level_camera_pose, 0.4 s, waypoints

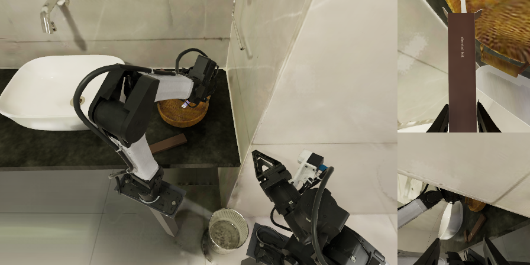R 149 483 247, -35 15 93, 41 91 1, 50. L -99 556 612, -52 44 73, -48 56 -68, 32. Camera 705, 0 83 56, 100 0 0
R537621312465515593541591501050 L475639403448544573452556432032

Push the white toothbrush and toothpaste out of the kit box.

L473639401444541572449551431016
